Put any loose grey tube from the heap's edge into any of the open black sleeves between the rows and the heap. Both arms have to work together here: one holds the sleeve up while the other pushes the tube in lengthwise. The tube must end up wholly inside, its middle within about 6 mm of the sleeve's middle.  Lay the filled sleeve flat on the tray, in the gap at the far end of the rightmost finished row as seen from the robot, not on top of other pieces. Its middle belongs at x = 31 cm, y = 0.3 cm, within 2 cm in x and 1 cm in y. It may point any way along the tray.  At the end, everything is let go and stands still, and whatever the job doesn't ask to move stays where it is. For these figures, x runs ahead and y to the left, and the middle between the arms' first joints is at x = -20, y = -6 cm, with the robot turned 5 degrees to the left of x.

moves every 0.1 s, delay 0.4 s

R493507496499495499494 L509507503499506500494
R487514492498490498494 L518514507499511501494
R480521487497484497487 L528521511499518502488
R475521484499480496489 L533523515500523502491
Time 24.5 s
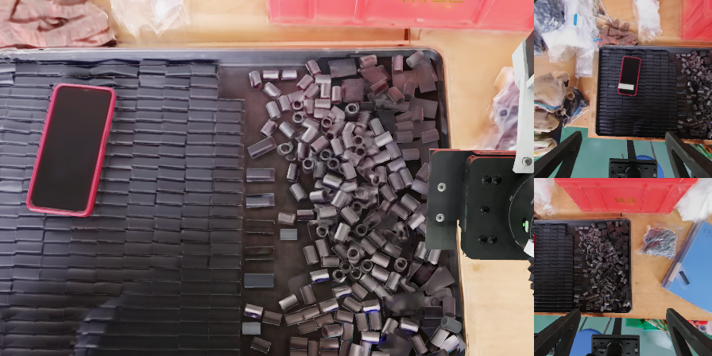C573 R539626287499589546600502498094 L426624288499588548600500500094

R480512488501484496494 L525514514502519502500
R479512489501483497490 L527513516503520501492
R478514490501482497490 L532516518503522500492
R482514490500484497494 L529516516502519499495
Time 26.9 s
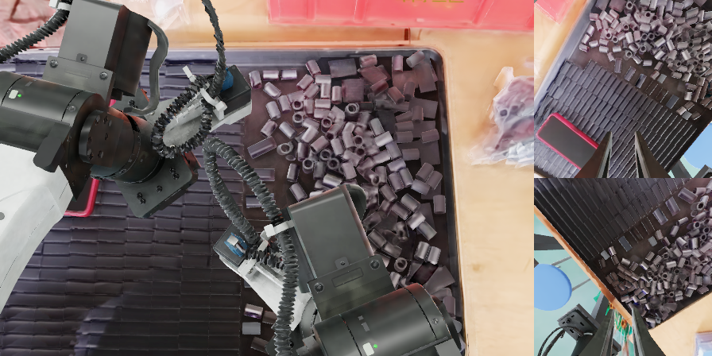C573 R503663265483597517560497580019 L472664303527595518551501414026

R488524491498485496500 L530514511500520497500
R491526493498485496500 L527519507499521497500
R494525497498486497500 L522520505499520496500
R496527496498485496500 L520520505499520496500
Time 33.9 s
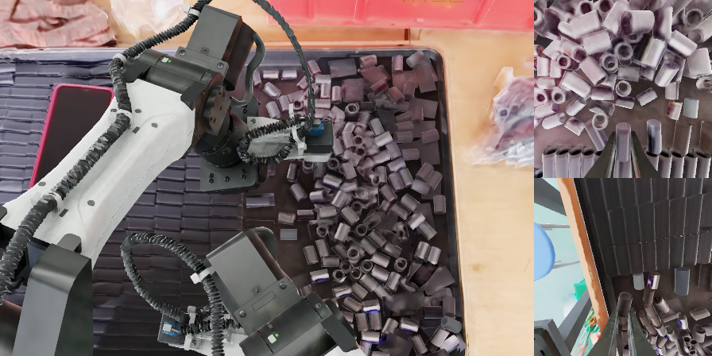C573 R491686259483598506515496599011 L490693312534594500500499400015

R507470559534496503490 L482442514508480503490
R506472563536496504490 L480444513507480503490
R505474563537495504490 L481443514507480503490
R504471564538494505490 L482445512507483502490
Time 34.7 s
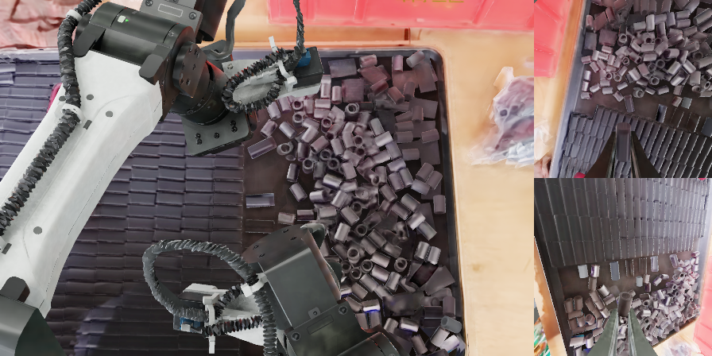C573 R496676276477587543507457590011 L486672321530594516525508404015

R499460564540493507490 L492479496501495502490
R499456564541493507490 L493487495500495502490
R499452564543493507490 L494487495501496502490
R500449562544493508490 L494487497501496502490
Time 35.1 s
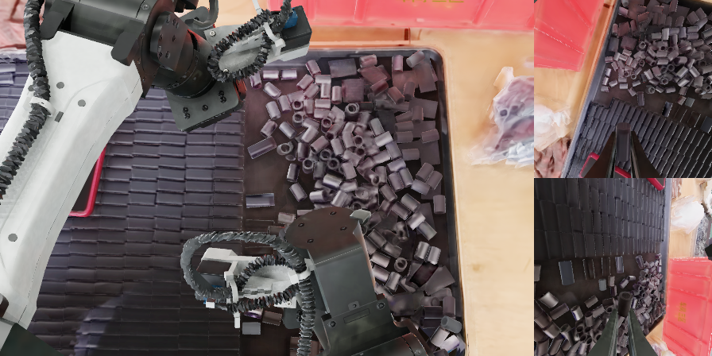C573 R498674288472574561505437578011 L483664325529593521532512406015

R501446561544493508490 L494487497501496502490
R502443559545493507490 L495487498502496501490
R502440557546494507490 L497487499503497500490
R501439543539496505490 L498488500503498500490
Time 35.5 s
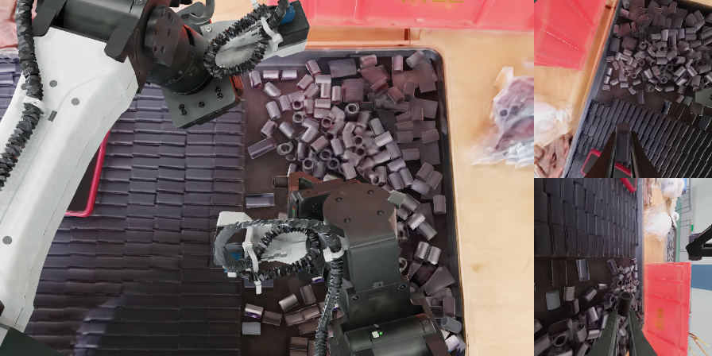C573 R500675304464554576504420559011 L483662324528594521533511406015

R501436531533498504490 L499489499
R496433530531499504490 L500492499
R494441534527500503490 L501495500
R493450535524500503490
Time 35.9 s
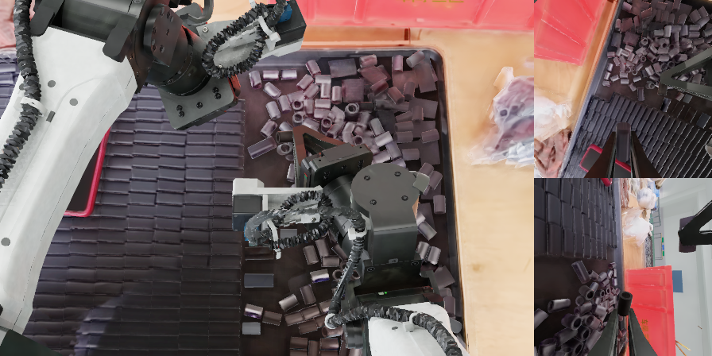C573 R500676318457535583505409541011 L481661324526594522536511407015

R495456530521501502490
R492460519518501502490
R491462512516501502490
R492464508515502502490
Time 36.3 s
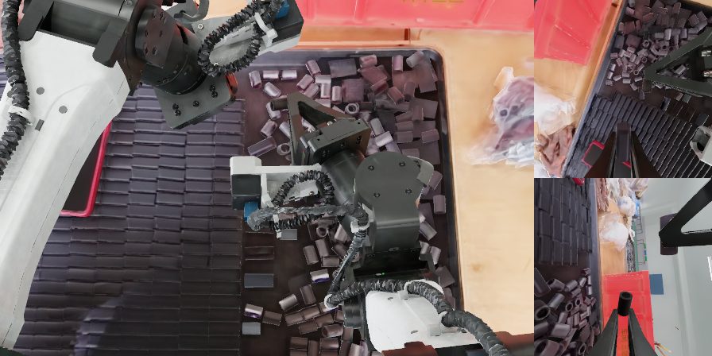C573 R499669325454519586507404525011 L481658324526594524536513408015

R495466509514504502490
R497467509513505502490
R499469509512506502490
R500469509512506502490
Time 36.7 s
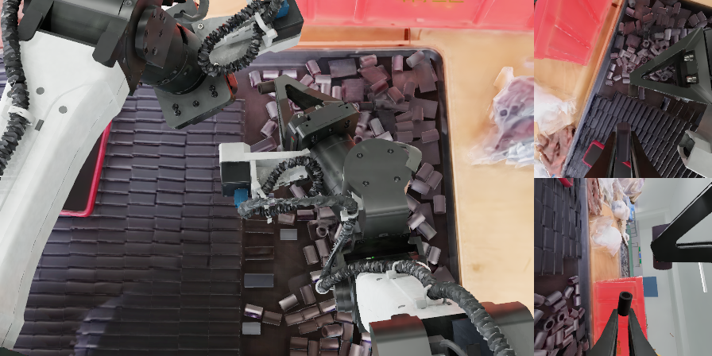C573 R495667328451515586507402521011 L481658324526594524536513408015

R503469509512506502490
R506469510512506502490
R508469511512506502490
R508469511512506502490
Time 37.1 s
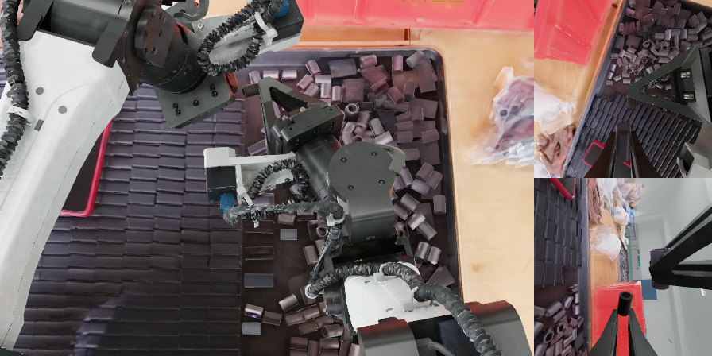C573 R491666327449514585506402520011 L481658324526594524536514408015

R508469510512506502490
R508469510512506502490
R507470509511505502490
R505473508510504502490
R503478506508502502490
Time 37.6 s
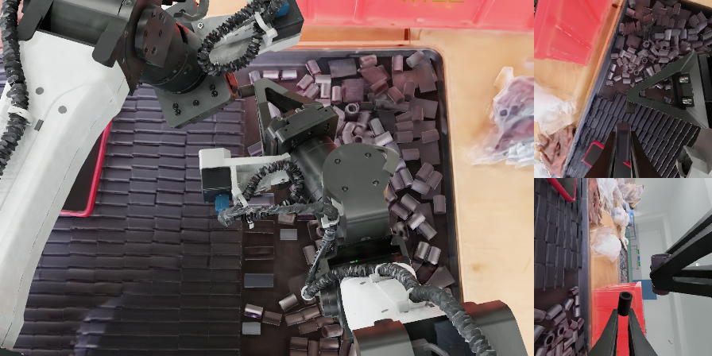C573 R490666327450514585506402519011 L481658324526594524536514408015

R502484503506501501490
R501491501503500501490
R500496500
R499498499
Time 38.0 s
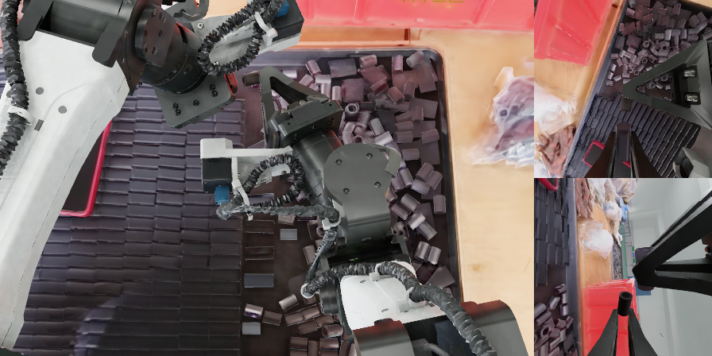C573 R492662329453508588507401513011 L481658324526594524536514408015

hold
hold
hold
hold
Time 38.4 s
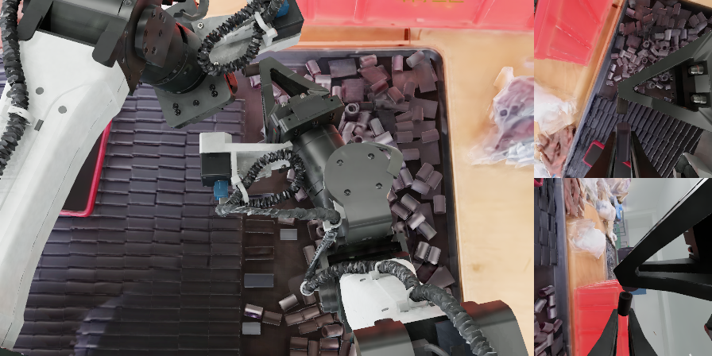C573 R492659329454504588508401509011 L481658324526594524536514408015

hold
hold
hold
R499500499
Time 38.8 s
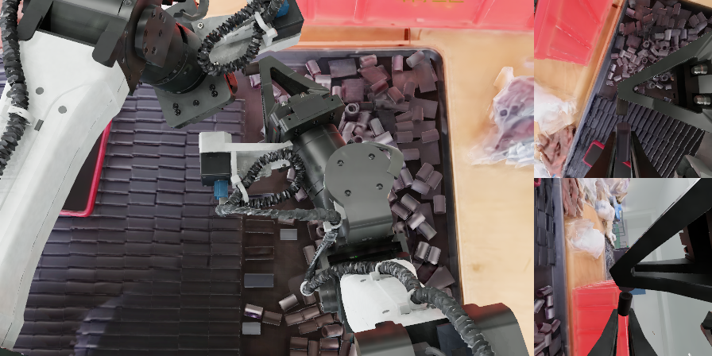C573 R492658329454503588508401508011 L481658324526594524536514408015

R498498498499499499490
R497497497
R497498497
R497504497497499499490
R497509498496499499490
R497511499496499499490
R497511499496499499490
R497511499496499498490
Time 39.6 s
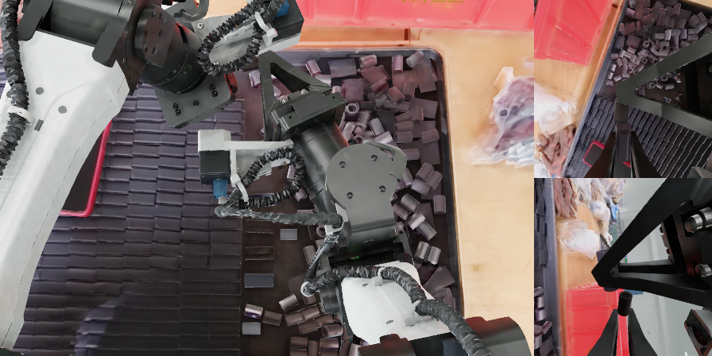C573 R492655329454501589509401505011 L481658324526594524536514408015

R497511499496499498490
R497511499496499499490
R498508499497499499490
R499506499
R499505499
R499504499
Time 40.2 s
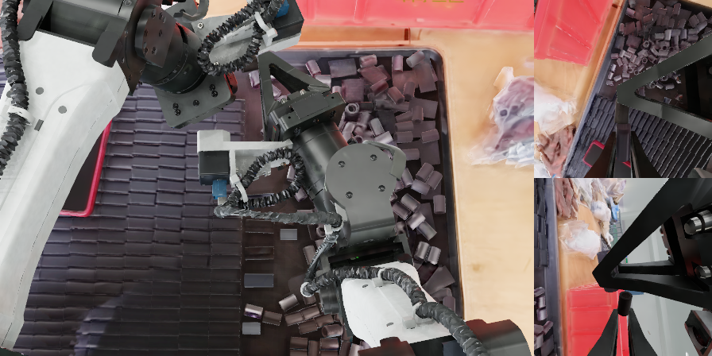C573 R492655329453502588509401506011 L481658324526594524536514408015

R499503500
R500502500
R500502500
R500502500
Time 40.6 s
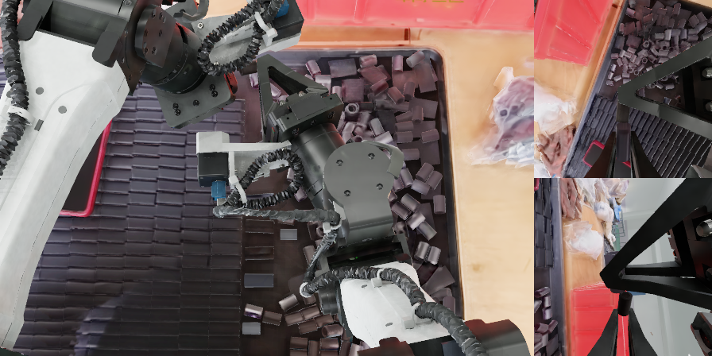C573 R491656328453503588508401508011 L481658324526594524536514408015

R500502500
R500502500
R500502500
R500502500
R500502500
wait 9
R498501499
R496502498500499500490
R494502497
R493501497500498500490
R495501497
R497502498
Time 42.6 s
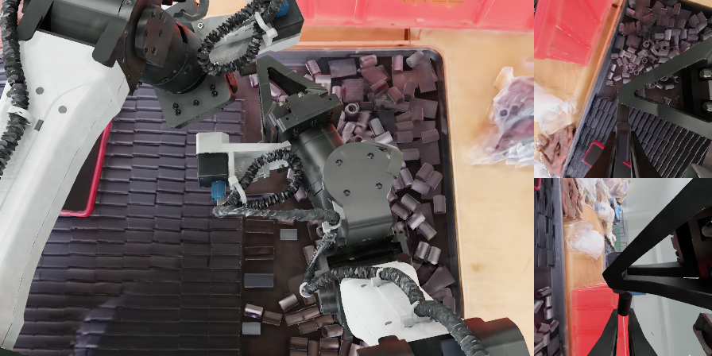C573 R491657328453504588508401509011 L481658324526594524536514408015

R497503498
R497503498
R497503498
R497502497
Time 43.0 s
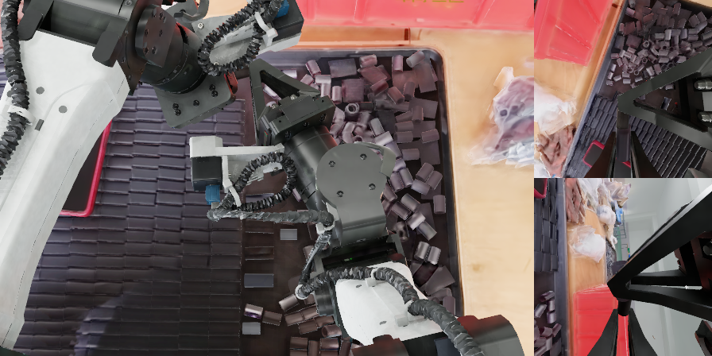C573 R489657328451504587508401509011 L481658324526594524536514408015

R497502497
R497502497
R498502497
R498502497
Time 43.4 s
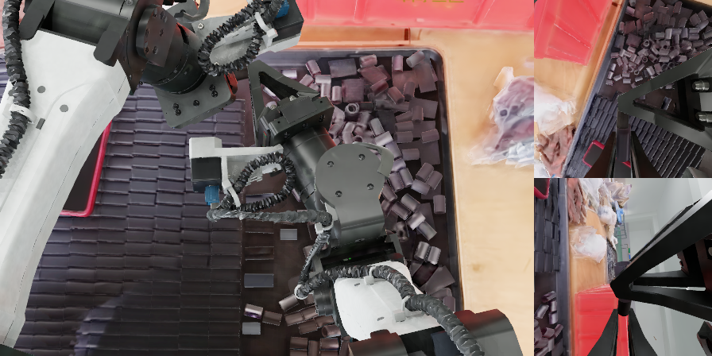C573 R489658328451505587508401510011 L481658324525594524537513408015

R498502497
R499502497
R500502498
hold
R502501500 L501499501
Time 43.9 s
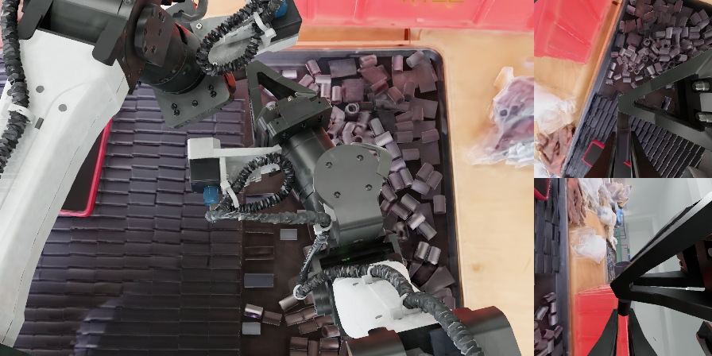C573 R488658328451504587508401509011 L480659324525594523537513408015

R502501500 L501499501
R502501500 L501499501
L501499501
L501499501
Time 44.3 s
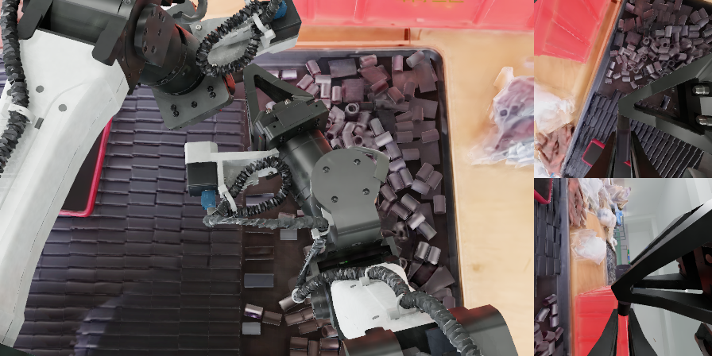C573 R488658327450504587508401509011 L480659323525594523537513408015

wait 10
R500500500501499497490
R500498500502499494490
R498497499504499491490
R495497498504498489490
R494496498504498489490
R494496498503498489490
R492496498503498490490
R490496497502497491490
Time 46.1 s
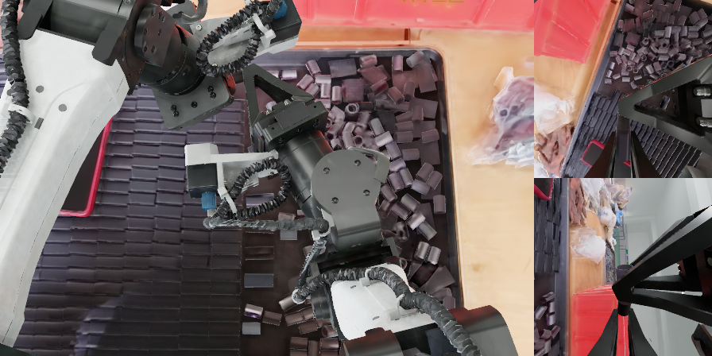C573 R488658327450503587503400506011 L480659323525594523537512408015

R490497497501497494490
R489497497500496496490 L500499502
R490497498500496498490 L499499501
R490497498500496498490 L500498501
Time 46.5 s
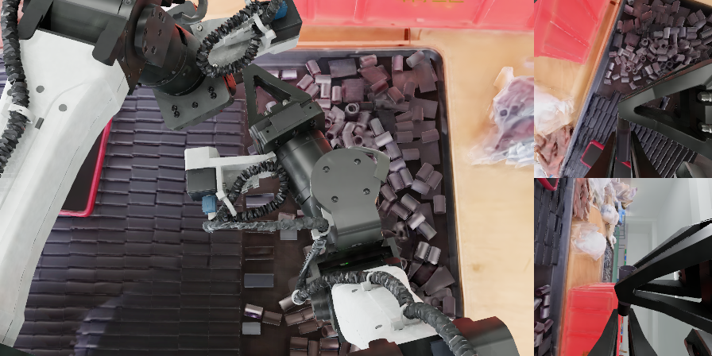C573 R488658327451505587494400502011 L481659323526594522537512408015

R490497498500496499490 L499499501
R490497498499497499490 L499499501
R491497498499497499490 L500498501
R493497499500497499490 L500498501
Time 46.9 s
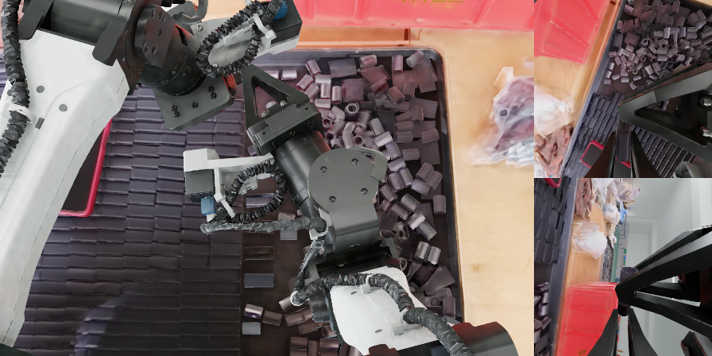C573 R488657327451505587491400501011 L481659323526594522537512408015

R496497500 L500498501
R498497500
R498497500
R498497500
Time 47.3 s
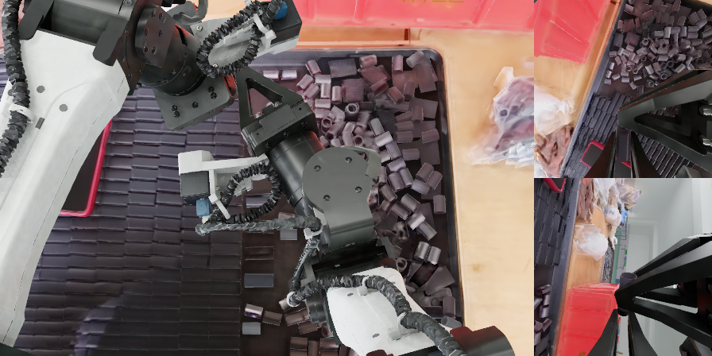C573 R486658326450507587490401502011 L481659323526594523537512408015

R498497499
R499497499
R499497499
R499497499
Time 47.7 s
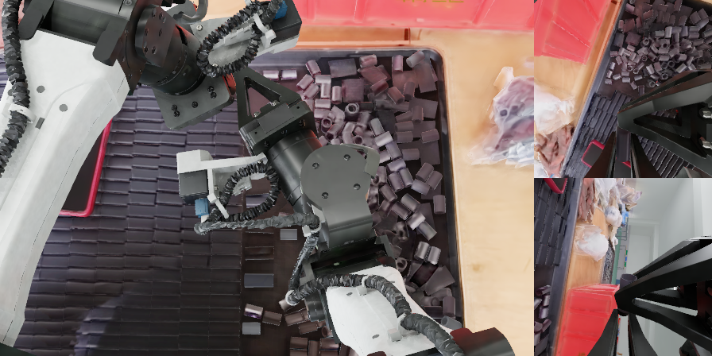C573 R486658326450507586489401502011 L480659324525594523537513408015

R499497499
R499497500
R499497500
R499497500
R499497500
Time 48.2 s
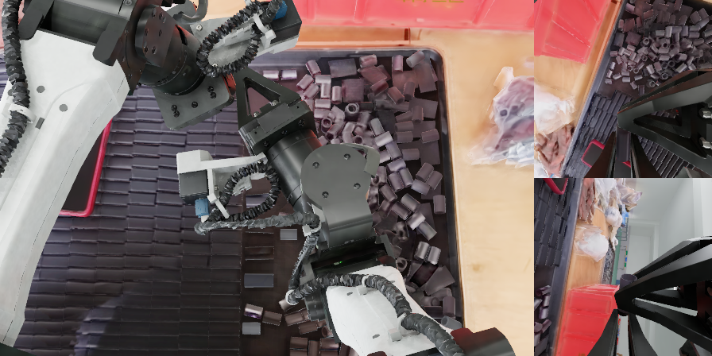C573 R486658326450507586489401502011 L480659324525594523537513408015

R499497500
R499497500
R499497500
R499498500
R499498500
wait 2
R501499500
R503499501500501500490
R504499501500501500514
R505499501500501500514
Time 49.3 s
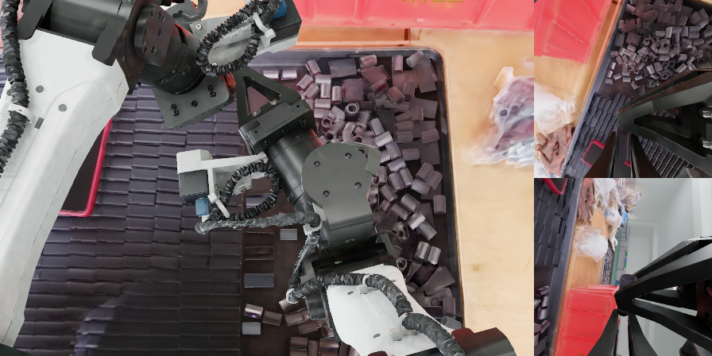C573 R486657326449507586489401502011 L480659324525594523537513408015

R508499503500502500511
R510498504501503501500 L500503498
R514498505501505501500 L500503498
R519498507501506501500 L500503498
R519500508500499501500 L500503498
R518501507499491502500 L499503498
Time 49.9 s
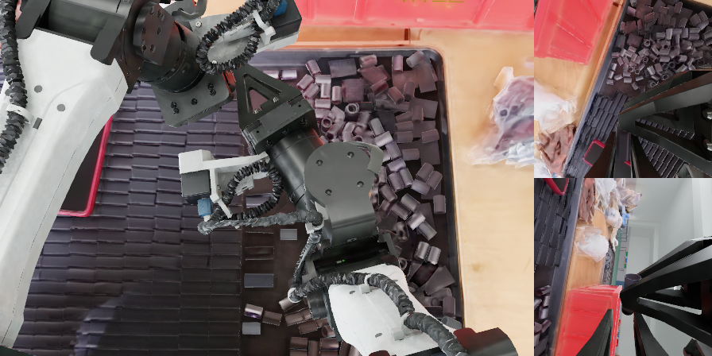C573 R486657326449508585489401502023 L480658324525594524537514408015

R517503508499485503500 L498503498
R514507508498482503500 L497504496
R509514506496480503500 L496505495497500502490
R506515503495479503500 L496504495497500502490
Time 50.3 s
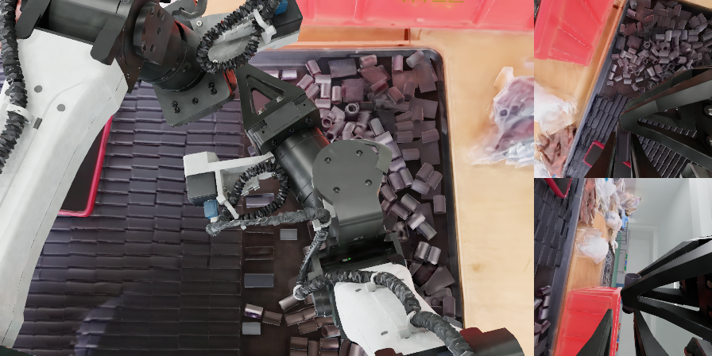C573 R487657326445507583490401502023 L481658324527593525537514408015

R504513502495479503500 L496504495497500502490
R504514501494479503500 L496504495497500502490
R504514501493479503500 L496504495497500501490
R504516502491479503500 L497504496
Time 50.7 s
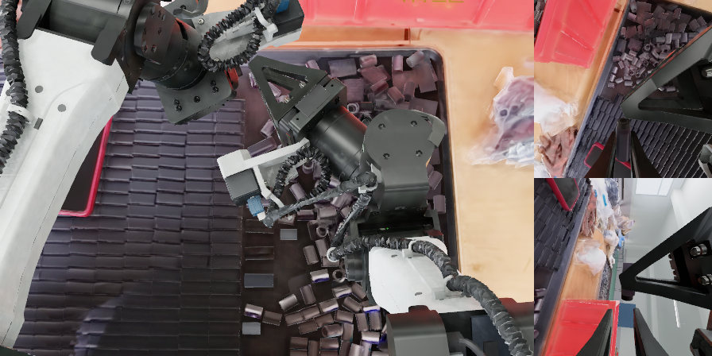C573 R490657327430505571492400499023 L481657325527593525537514408015

R503517503489480502500 L497504497
R502518503488480502500 L498503498
R503519503487484502500 L498503499
R505521503487489501500 L499502499
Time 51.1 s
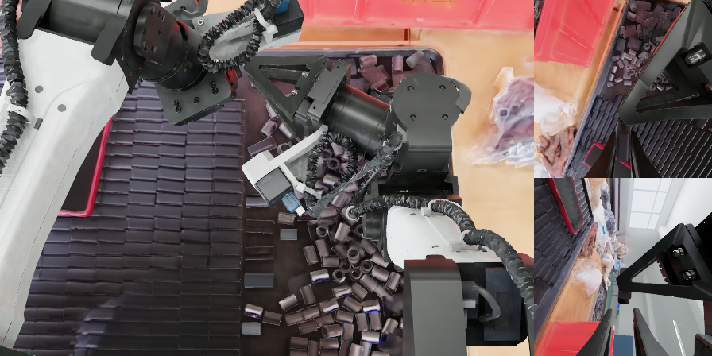C573 R488656327412502547495400494023 L481658324527593524536514408015

R507522505486496501500 L500502500
R509520508487501501500
R510519511488505500500
R510518513488507500500
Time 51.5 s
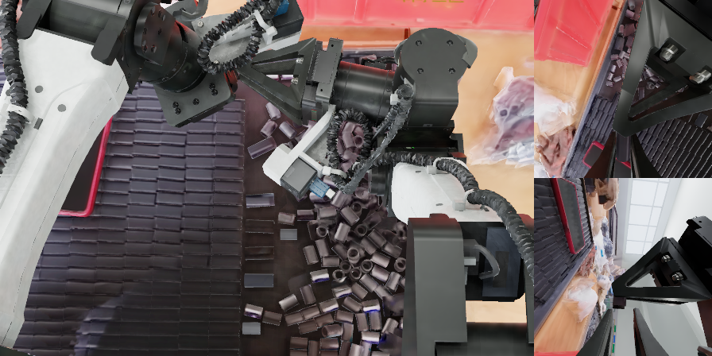C573 R485655325403501522498400493023 L481658324527593524536513408015

R510517514489508500500
R510517515490509500500
R509516514491508500500
R506512512492507500500
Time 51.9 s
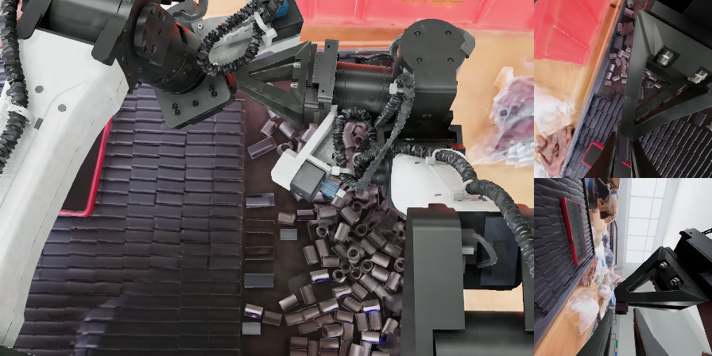C573 R485656323401501514499400495023 L481658323526594523536512408015

R503506508495505500500
R501501505498503500500
R500499503
hold
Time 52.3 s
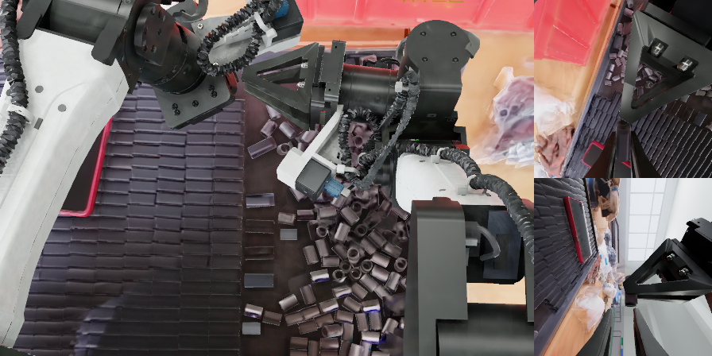C573 R487659325401502517499400501023 L481658323526594523536512408015

hold
hold
hold
R498499497
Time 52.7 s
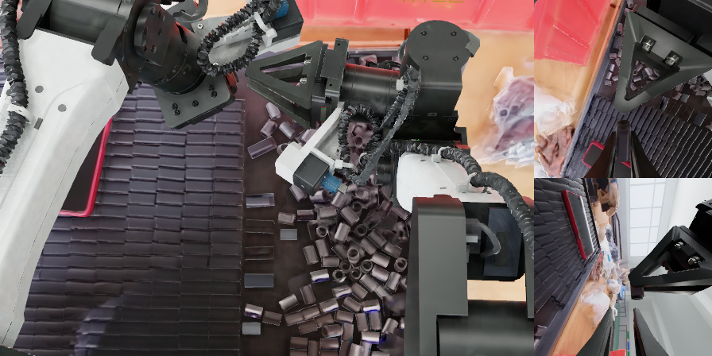C573 R487660327402502520499400505023 L481658323526594523536512408015

R495498496501498500500
R494498495
R492498494
R491498494501497500500
R491498494
R489498493501497500500
R487498492501496500500
R489498493501497500500
R491498494
R494498495
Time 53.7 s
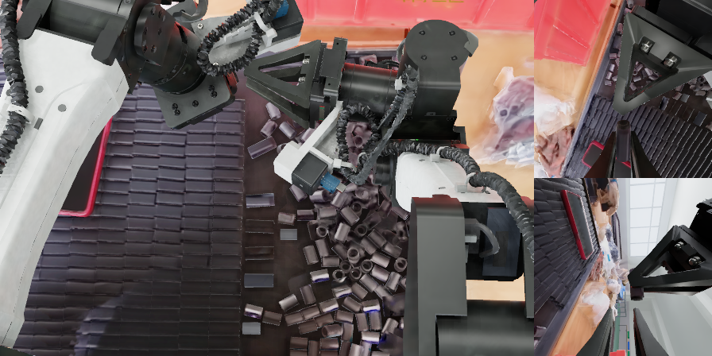C573 R487660327402502520499400505023 L481658323526594523536512408015

R495498495
R495498495
R495498495
R495498496
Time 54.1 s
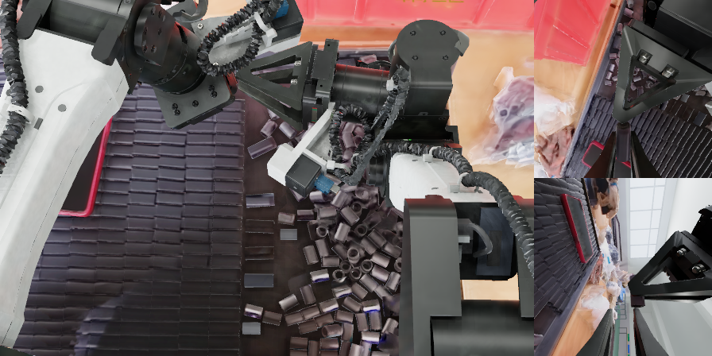C573 R485660326402502518499400505023 L481658323526594523536512408015

R497499496
R499499497
R499499497
R499498497
R499498498
R499497498
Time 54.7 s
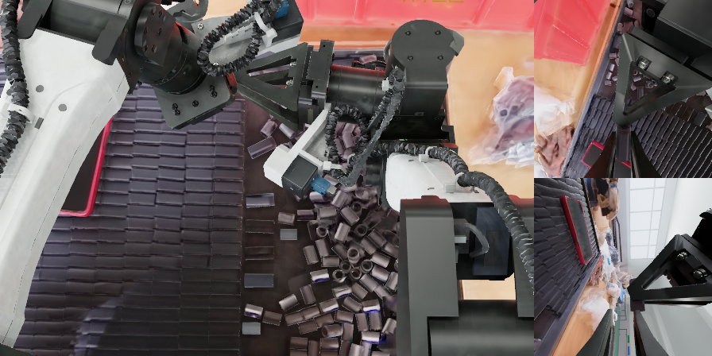C573 R484660326402502518499400505023 L481658323526594523536512408015

R499497499
R499497499
R499497499
R500497499
R500497499
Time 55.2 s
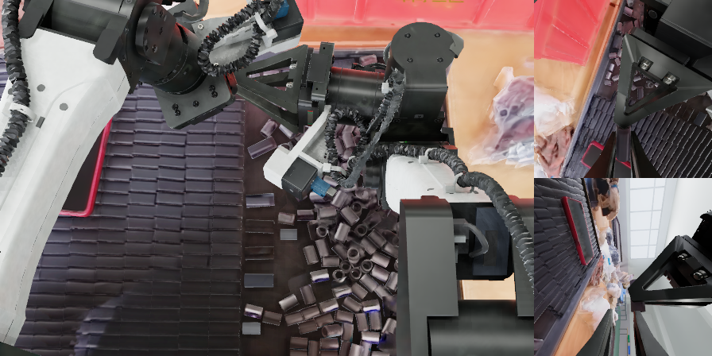C573 R484661325402502518499400505023 L481658323526594522536512407015

R500497499
R500497499
R500498499
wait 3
R511499504501503500500
R522499508501507500500
R536497505501512500500
R546496500500516500500
R545496498500516500500
R542494494500517500500 L500505507501503500490
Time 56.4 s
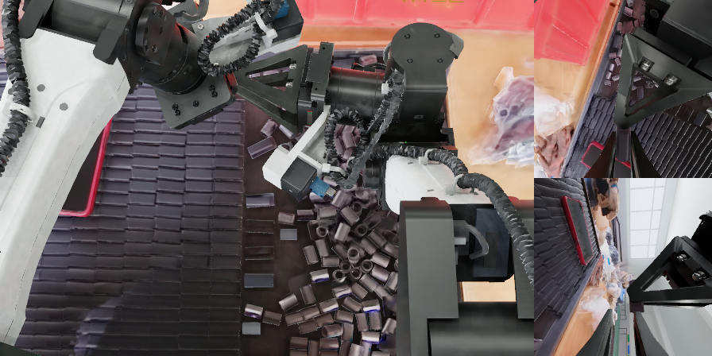C573 R484660325402502518499400505023 L481658323526594522536512407015

R539495489500517500500 L500511514501506500490
R536497488500517500500 L500513517501508500490
R539495488501518500500 L499520527501512500490
R541495488500518500500 L498522534502515499490
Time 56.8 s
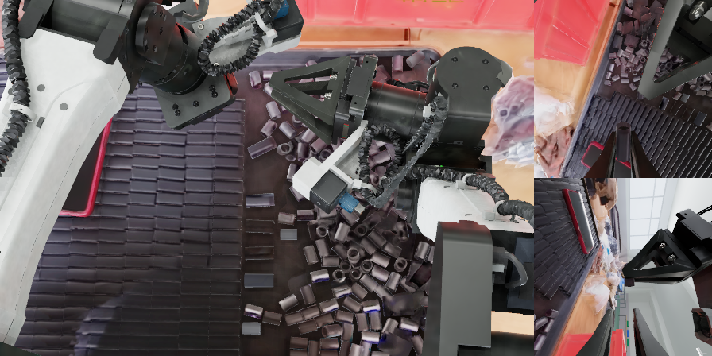C573 R495658323405502530499400505023 L481658323526594522536512407015

R539496488500517500500 L499520533502516499490
R534496492500515500500 L499525528501517500490
R528499494499513500500 L499529524500519500490
R524501496499511500500 L499527518499518500490
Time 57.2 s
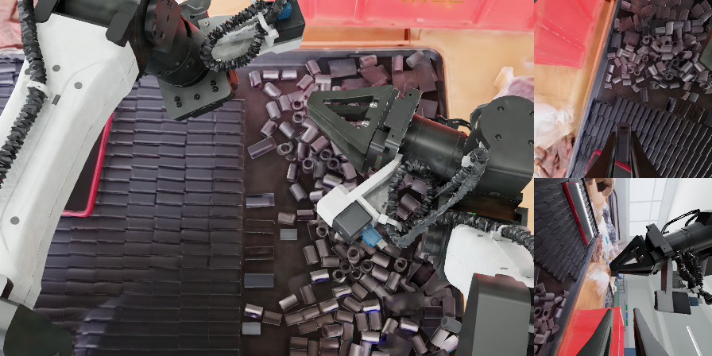C573 R505656316410502543500400504023 L481664328527594519528511405015

R518503500498509500500 L498531510498516500490
R513505503498506500500 L497530502497513500490
R510506505498505501500 L498527499497511499490
R510508505497505501500 L499525500498509499490
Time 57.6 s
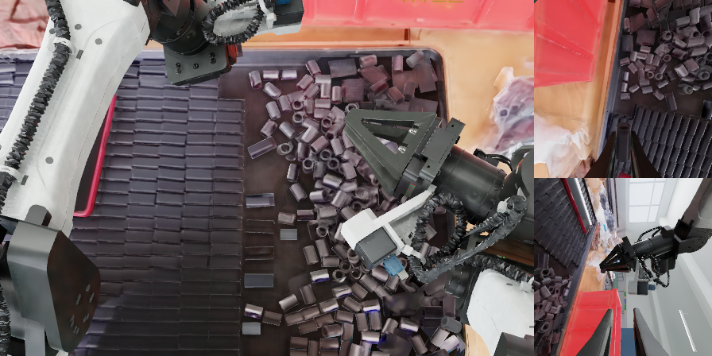C573 R513654310416502554500400503023 L482672340531593519513515402015

R509507505497505501500 L499524500498507499490
R510507506497504501500 L499523500498505499490
R508507505497504501500 L499522500498503499490
R505506504497502501500 L498522500
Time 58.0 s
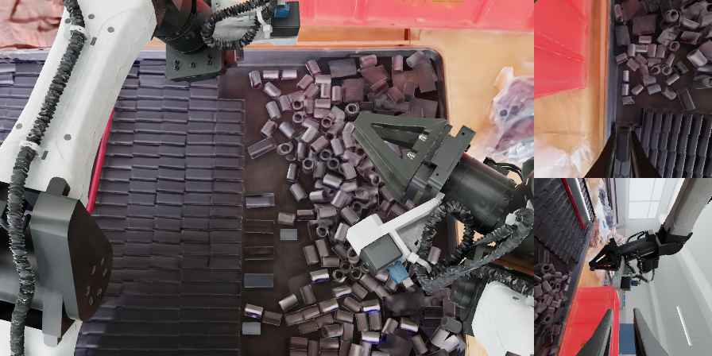C573 R514653309417502556500400502023 L481680342532594514501514401015

R502506503 L498521500
R501506502 L498520501
R501505502 L498519501
R501502501 L498517501
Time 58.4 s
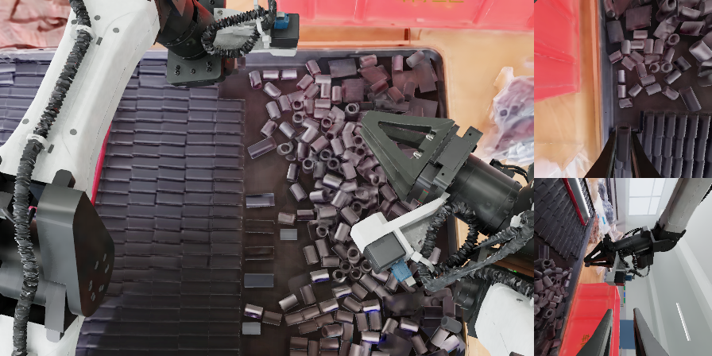C573 R516653310419502559500400502023 L482684342533594512497514401015

L498515500
L498512500
L498511500
L498511499
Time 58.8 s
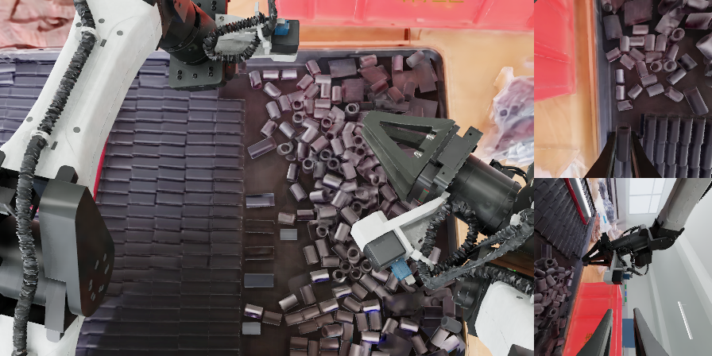C573 R517654311420502559500400504023 L482686342533594512496514401015

L498511499
L498510499
L498508499
L499504499
